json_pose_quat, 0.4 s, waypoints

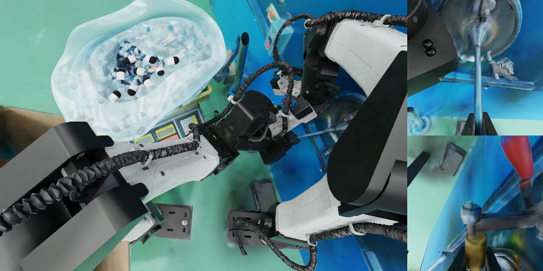R 283 -244 581, -17 -29 -94, 73 -68 7, 18. L 207 -188 616, 15 -89 -42, -92 -28 27, 8. Camera 52 -2 1071, 32 6 -95, 7 -100 -4
{"right": {"position": [0.283, -0.244, 0.581], "rotation": [0.099, 0.906, 0.389, -0.138], "gripper": 0.018}, "left": {"position": [0.207, -0.188, 0.616], "rotation": [0.404, 0.720, -0.441, 0.352], "gripper": 0.008}}

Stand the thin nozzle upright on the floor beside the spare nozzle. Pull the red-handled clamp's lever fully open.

{"right": {"position": [0.303, -0.219, 0.567], "rotation": [0.113, 0.970, 0.191, -0.096], "gripper": 0.000}, "left": {"gripper": 0.000}}
